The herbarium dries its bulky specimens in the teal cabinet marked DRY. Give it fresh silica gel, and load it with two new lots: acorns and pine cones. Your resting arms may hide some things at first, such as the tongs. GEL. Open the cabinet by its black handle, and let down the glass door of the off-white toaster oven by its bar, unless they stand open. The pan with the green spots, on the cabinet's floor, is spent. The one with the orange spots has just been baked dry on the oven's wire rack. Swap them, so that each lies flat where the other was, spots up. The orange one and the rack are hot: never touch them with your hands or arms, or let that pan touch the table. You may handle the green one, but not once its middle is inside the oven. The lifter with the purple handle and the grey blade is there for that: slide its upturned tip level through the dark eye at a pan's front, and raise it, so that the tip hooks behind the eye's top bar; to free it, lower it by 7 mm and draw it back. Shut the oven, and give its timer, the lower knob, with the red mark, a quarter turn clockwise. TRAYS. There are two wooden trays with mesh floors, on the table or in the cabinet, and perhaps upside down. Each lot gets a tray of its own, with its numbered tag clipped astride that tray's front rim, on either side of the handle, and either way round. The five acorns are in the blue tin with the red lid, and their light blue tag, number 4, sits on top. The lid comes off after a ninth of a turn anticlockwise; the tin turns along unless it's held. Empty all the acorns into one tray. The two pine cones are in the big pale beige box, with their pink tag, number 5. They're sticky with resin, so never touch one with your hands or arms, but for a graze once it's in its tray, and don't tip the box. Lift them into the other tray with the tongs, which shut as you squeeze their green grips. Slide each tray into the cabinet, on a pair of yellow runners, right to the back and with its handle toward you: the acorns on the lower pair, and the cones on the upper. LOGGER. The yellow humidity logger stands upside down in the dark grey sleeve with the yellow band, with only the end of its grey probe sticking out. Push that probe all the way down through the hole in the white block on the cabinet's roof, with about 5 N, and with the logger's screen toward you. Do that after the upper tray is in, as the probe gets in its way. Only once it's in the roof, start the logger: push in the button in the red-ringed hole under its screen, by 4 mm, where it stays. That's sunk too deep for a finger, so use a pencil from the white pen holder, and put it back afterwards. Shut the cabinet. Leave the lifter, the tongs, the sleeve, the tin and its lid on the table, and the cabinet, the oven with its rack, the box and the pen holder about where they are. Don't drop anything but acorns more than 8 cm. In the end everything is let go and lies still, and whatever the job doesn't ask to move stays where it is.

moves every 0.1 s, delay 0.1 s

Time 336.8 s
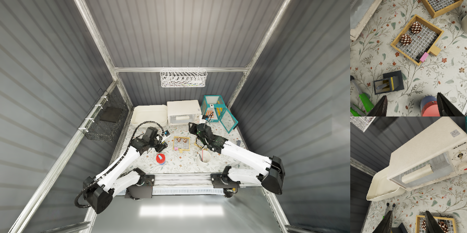C550 R529652357468541586582557504043 L479674335548579539555508417061

R500520480501510483500 L473491500501477499500
R498525481501510484500 L474491500501478499500
R497530480501509486500 L473491499502477499500
R500534483502509487500 L472491499502476499500
R502533485502508488500 L473492499502477499500
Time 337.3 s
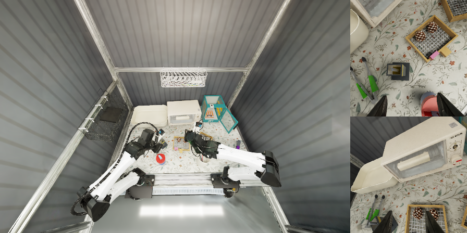C550 R524660347479544587591541501043 L470671335537577551574508434061

R501537485502508488500 L473493498502477498500
R500537484502508489500 L473493498502477498500
R500535485502507490500 L474494498502478498500
R501537484502507489500 L473494498502477498500
R501537484503507489500 L472494498503476498500
